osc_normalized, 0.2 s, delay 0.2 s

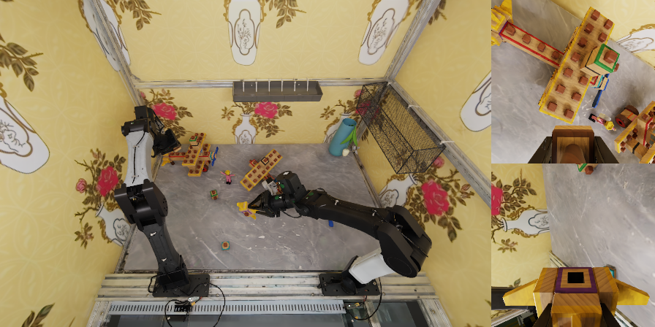R 235 37 172, 8 85 -52, -4 -52 -85, 30. L 478 366 271, 53 -22 -82, 29 -86 42, 31. Camera -141 58 882, 65 1 -76, 0 -100 -2

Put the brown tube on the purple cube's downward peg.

[0.008, 0.003, 0.021, 0.056, -0.073, -0.036, 1.00, -0.062, -0.135, 0.062, -0.146, 0.020, -0.021, 1.00]
